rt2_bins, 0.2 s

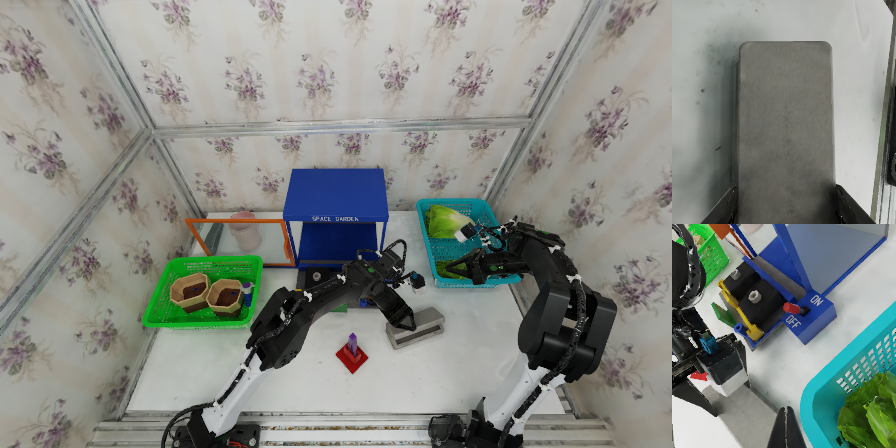R 375 -304 167, 27 78 -57, 72 -55 -42, 0. L 272 -180 57, -30 -62 -73, -80 -26 54, 61. Camera -60 -4 860, 66 2 -75, 0 -100 -3

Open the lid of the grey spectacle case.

0 128 128 128 128 128 128 255 132 129 129 121 152 128 110
